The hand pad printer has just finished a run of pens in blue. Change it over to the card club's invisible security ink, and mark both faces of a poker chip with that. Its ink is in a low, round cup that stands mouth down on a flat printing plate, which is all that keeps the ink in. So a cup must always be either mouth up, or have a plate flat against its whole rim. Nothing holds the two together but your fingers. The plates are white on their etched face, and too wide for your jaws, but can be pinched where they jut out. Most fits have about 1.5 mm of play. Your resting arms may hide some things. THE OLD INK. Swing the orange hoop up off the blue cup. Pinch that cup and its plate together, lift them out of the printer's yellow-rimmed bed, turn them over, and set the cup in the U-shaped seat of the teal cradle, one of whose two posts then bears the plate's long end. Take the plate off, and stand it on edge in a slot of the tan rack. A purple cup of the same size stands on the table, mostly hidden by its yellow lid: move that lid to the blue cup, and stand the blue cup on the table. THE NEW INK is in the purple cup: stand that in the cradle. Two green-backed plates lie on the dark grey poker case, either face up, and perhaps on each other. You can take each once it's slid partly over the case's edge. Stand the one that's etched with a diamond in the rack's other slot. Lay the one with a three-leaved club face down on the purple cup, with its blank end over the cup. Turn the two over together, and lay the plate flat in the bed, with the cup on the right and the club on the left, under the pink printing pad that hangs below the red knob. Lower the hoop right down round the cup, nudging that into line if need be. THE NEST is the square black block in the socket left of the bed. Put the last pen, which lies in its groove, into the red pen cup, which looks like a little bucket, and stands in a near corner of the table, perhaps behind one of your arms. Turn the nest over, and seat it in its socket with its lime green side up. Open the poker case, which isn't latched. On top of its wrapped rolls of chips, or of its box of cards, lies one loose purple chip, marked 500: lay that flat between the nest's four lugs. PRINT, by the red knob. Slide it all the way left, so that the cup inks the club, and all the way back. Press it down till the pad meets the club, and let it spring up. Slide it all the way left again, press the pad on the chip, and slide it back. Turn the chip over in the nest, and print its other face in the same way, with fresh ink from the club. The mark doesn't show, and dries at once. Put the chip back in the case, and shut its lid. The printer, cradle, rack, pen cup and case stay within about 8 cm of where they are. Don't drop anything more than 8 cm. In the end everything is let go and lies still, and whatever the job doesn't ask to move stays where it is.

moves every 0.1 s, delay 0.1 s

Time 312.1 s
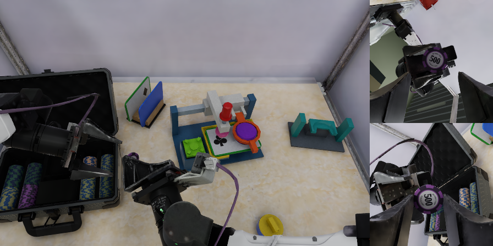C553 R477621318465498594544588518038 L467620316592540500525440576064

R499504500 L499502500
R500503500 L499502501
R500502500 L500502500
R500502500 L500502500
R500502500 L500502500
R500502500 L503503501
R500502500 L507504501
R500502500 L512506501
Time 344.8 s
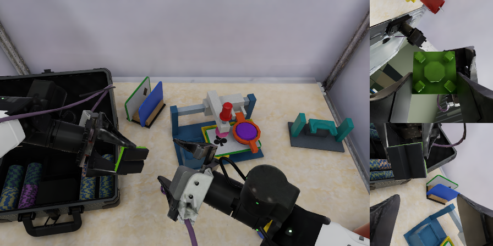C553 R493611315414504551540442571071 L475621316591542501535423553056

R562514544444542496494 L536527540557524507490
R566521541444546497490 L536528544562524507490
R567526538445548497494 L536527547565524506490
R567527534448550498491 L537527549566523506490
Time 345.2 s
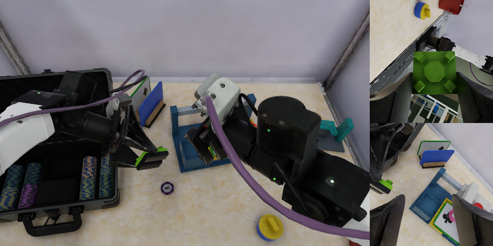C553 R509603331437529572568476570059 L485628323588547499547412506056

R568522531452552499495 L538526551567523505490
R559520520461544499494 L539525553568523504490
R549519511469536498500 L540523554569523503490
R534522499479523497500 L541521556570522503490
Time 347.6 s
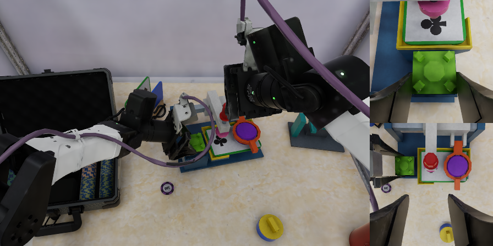C553 R532608343482570569597502523051 L510656351587544521523501403056

L501497500
L500497500
L500497500
L500497500
L500497500
L500497500
L500497500
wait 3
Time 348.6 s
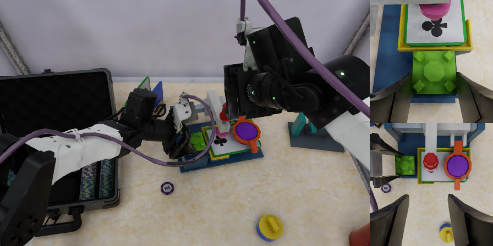C553 R532608343482570569597502523051 L510655351588543521523501403056

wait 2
L500503498
L500506498498501500490
L500507498
L500510498
L500512498
L500514498
L500513498
L500513498
L500513498
L500513498
L500513498
L500512498
L500509497
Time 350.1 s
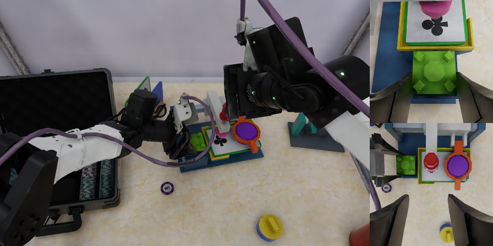C553 R532608343482570569597503523051 L510657351588544521523501403056

L499505497
L499503497
L499503497
L499502498
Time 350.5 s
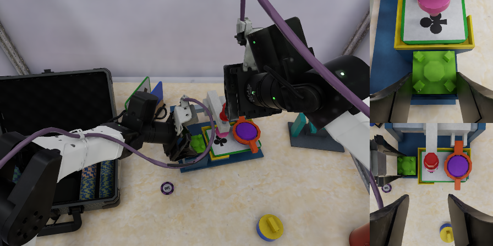C553 R532608343482570569597503523051 L511658351588543520522500402056

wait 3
L499501501499500500490
L499502501
L499505501
L500508501
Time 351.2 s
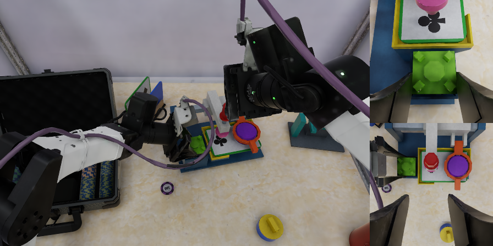C553 R532608343482570569597503523051 L511659350588543519522500402056

L500510501
L500510501
L500509500
L500506500
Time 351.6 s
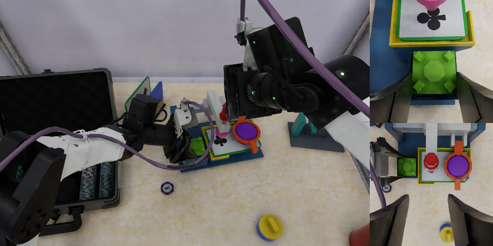C553 R532608343482570569597503523051 L511661350588544519521499402056

L500505500
L499505500
L499505500
L499504500
L499504500
L500504500
L500504500
L500504500
L499504500
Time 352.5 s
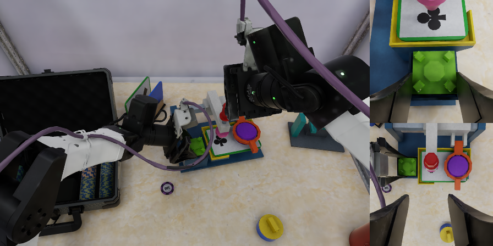C553 R532608343482570569597503523051 L511661350588543519521499402056

L499504501
L499504501
L499504501
L499504501499499501524
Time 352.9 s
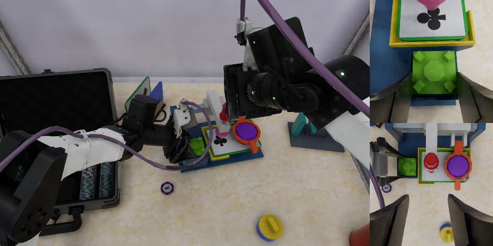C553 R532608343482570569597503523051 L511661350589542519521499402056

L498504501499499501524
L498503501499499501523
L496504507501497503500
L496504507501496503500
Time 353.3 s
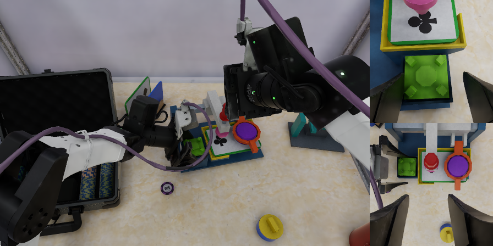C553 R532608343482570569597503523051 L512660348590541514517497402077

L496504507501497503500
L496504507501497503500
L496502507501497503500
L496500507501497503500
L496493507501497503500
L496486506501497503500
L496476507501497503500
L495467506502497502500
L495463506502497502500
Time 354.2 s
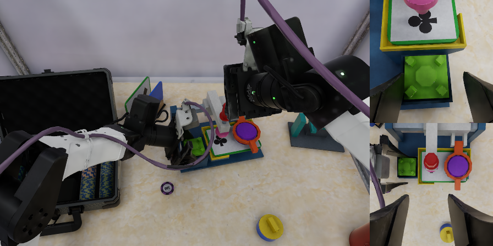C553 R532608343482570569597503523051 L512660348589543514518495402078

L496460506504497500500
L497461506505498499500
L498462504505499498500
L501461502505501496500
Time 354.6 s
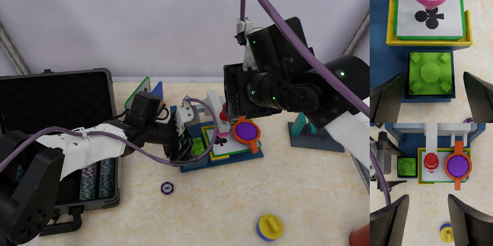C553 R532608343482570569597503523051 L511660350586548517522495403078

L501461501505502496500
L502461501505502495500
L502461501506502495500
L502462501506502495500
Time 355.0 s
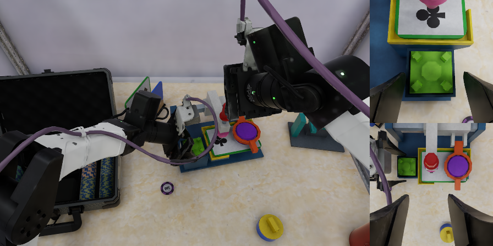C553 R532608343482570569597503523051 L510659350586549517523494403078

L503468501505502495500
L503480500503502496500
L502495498500502498500
L502506496
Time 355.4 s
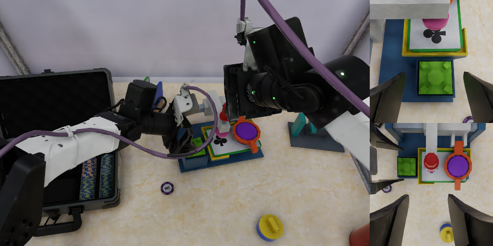C553 R532608343482570569597503523051 L510649351588544520523500403078

L501508496
L501508497
L500508498
L500508498
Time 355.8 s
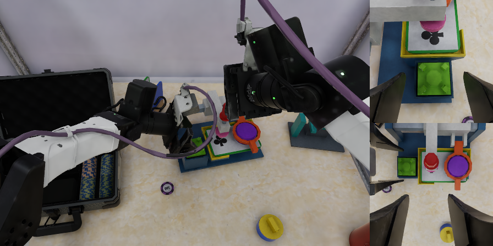C553 R532608343482570569597503523051 L511648351588543519521500402078

L500508499
L500508499
L500508499
L500508499
L500508499
L500505499
L500503499
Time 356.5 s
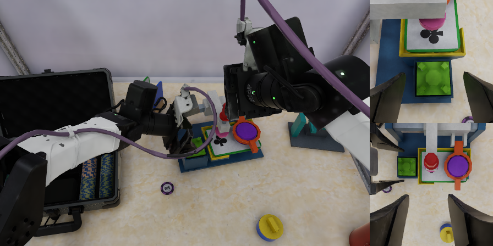C553 R532608343482570569597503523051 L511650350588544518521499402078

hold
hold
hold
hold
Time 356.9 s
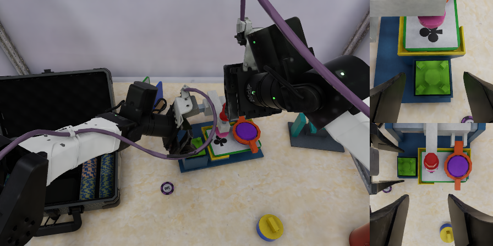C553 R532608343482570569597503523051 L511651350588544518521498402078

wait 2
L494496494501499501500
L488494488500498503500
L473493471500495506490
L460484460501492509490
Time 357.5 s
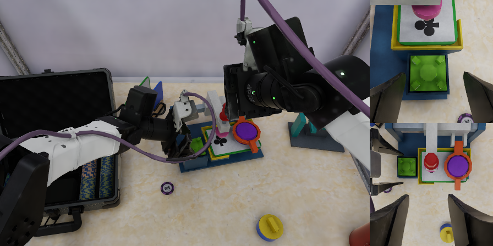C553 R532608343482570569597503523051 L509654347587546517522495402077

L450489451503490511485
L447500452504489513492
L454523461503490513490
L462542470501491513495
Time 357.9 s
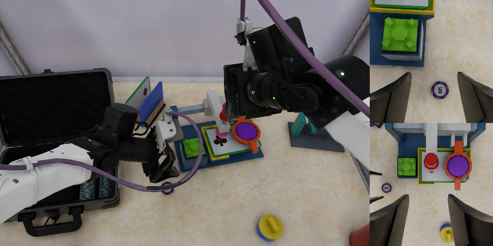C553 R532608343482570569597503523051 L496654330581554522529496404061

L480543488502493509500
L494536501505495505500
L504519512507497502500
L508513515507498501500
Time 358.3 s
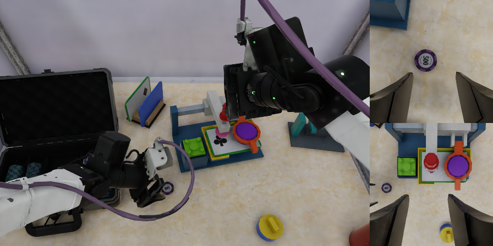C553 R532608343482570569597503523050 L488668323574562525535496406058

L507505511506499500500
L505499508505499500500
L503497506504499500500
L502498504
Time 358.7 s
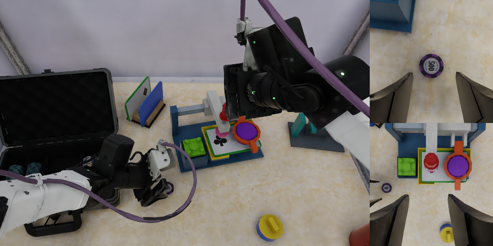C553 R532608343482570569597503523050 L490671325574561527535499406058

L502498503
L501499502
L501499502
hold
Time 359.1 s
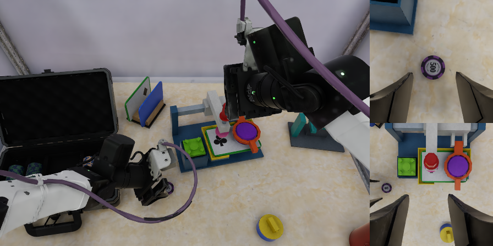C553 R532608343482570569597503523050 L490671325574561528535500406058

hold
hold
hold
hold
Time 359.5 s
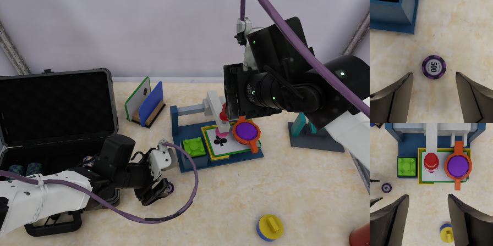C553 R532608343482570569597503523050 L490671326573562529536501407058

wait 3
L503501501
L504504502
L507509503
L507514504
L507514504
L506511505500499499495
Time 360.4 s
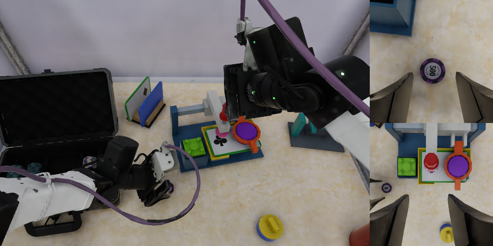C553 R532608343482570569597503523050 L492674326574562528535501406058

L506507506501499499495
L504505505
L503503504
L502501503
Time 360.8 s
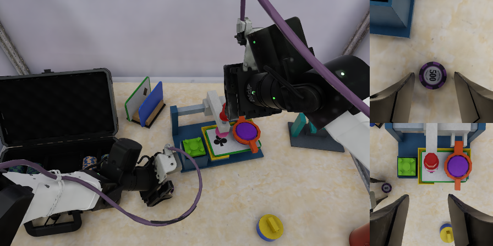C553 R532608343482570569597503523050 L493676326574562528535501406053

L501500502
L500501502
L500502501
L500504501
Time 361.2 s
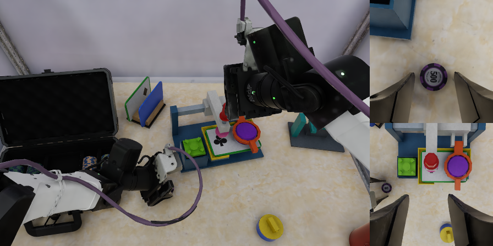C553 R532608343482570569597503523050 L493676327574561529535502406053

L500506501
L500508501
L500507501
L499506500
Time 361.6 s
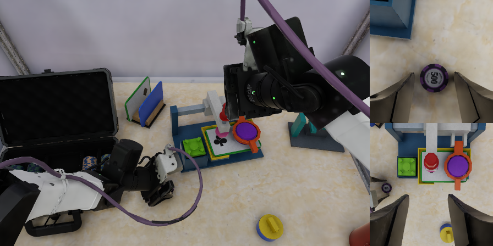C553 R532608343482570569597503523050 L493678327574561529535501406053

L499505499
L498505498
L497505497
L497505497
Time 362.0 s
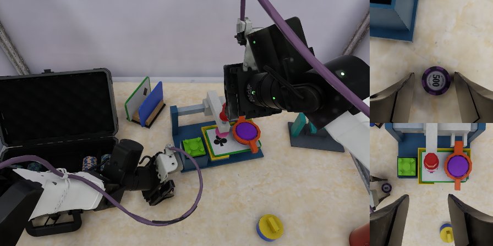C553 R532608343482570569597503523050 L494678328574560530536502407053

L497505497
L497505497
L497505497498500501460
L497505497498500501460
L497505497499500501460
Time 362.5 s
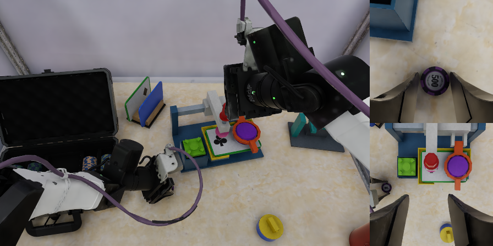C553 R532608343482570569597503523050 L494678328574560530536502407040

L497505497498500501463
L497505497498500501463
L497505497498500502463
L497505496
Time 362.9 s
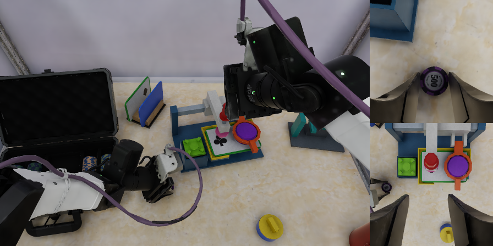C553 R532608343482570569597503523050 L494678328575560530536502407038

L498505496
L497505497
L497504497
L497504497
L498504497
L498504497
L498504497
L497504497
L497504497
L498503498
L498503498
L498503498
L498503498
L498503498
L498503498
L498503498
L498503498
L498503498
L498503498
R500490499 L498501498
R500480499 L498498498
R501471499 L498488497
R501471500 L498478498
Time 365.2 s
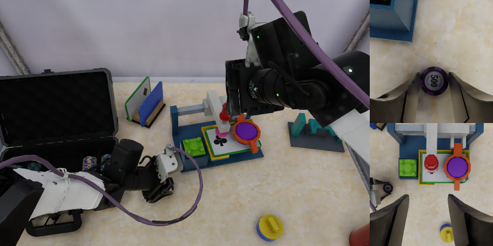C553 R532602343481568571597504523050 L494678328574560529535502406038

R502491498495500497500 L499460498
R502508497493500495500 L502442503
R502518495492500495500 L514423518505500495490
R502517497493500495500 L527404535510502492490
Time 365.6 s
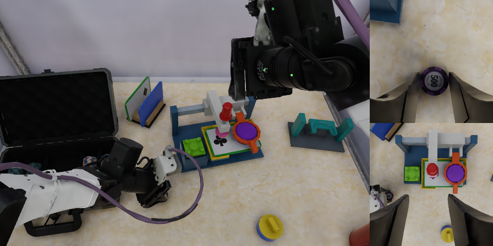C553 R532594344480565573597505523050 L490676322569569522536494407038

R501514499495500496500 L545398556513505489490
R501513500495500497500 L554403564513508488490
R500510501496501497500 L558430565511511489490
R501506501 L558459558507513491490
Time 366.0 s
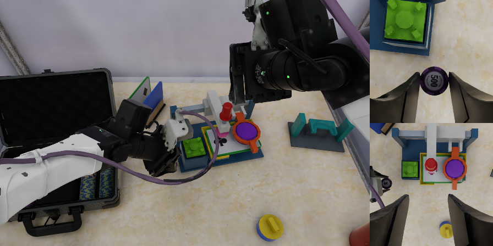C553 R532597343481569570597503523050 L498654337570567524534499406038

L546485539505511491490
R501497500 L538493527506509490490
R501495500 L529486515509507488490
R501496500 L525482513510506488490
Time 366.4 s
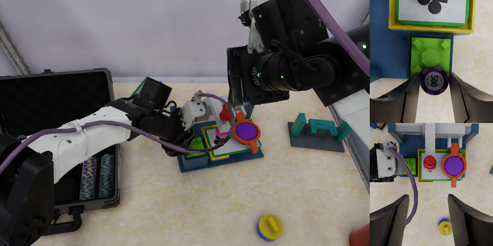C553 R532599343483571568597502522050 L506657348571569517527496404038

R500497500 L523482513510505489490
R500498499 L522482512509504490490
R500498499 L521482512509504490490
R500498499 L521482512509504490490
R499498499 L521482512509504490490
R499498499 L521482512509503490490
R499498499 L521482512509503490490
R500498499 L521482512509503490490
R500498500 L521482512509503490490
L520482512509503490490
